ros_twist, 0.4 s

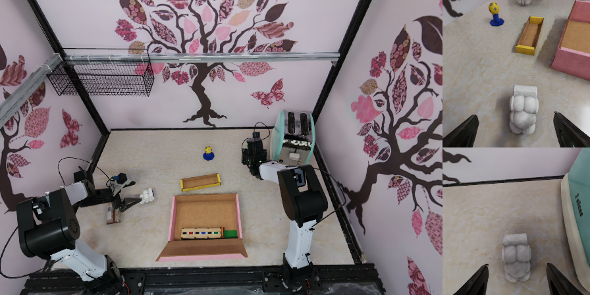R 508 -225 81, 80 -7 -59, -8 -100 0, 64. L 319 284 79, 42 -76 -49, -89 -46 -5, 84. Camera -143 -54 879, 65 -2 -76, -3 -100 0

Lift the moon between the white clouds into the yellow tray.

right_twist: {linear: {x: 0.030, y: -0.003, z: -0.044}, angular: {x: 0.00, y: -0.01, z: 0.07}}
right_gripper: {position: 0.070}
left_twist: {linear: {x: 0.013, y: -0.025, z: -0.049}, angular: {x: -0.01, y: 0.03, z: -0.28}}
left_gripper: {position: 0.070}
